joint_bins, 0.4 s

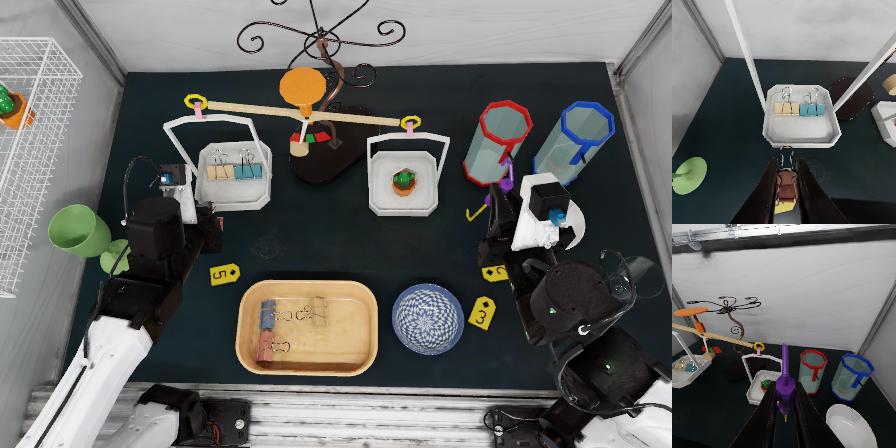R joints 40 45 39 1 32 3, 287 -178 320, 99 15 -9, 15 -99 0, 14. L joints -10 59 40 -16 -9 -7, 332 279 181, 81 2 -58, 3 -100 1, 17. Camera 9 0 876, 39 7 -92, 2 -100 -7

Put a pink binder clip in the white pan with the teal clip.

128 128 128 128 128 128 0 133 166 127 193 131 135 28
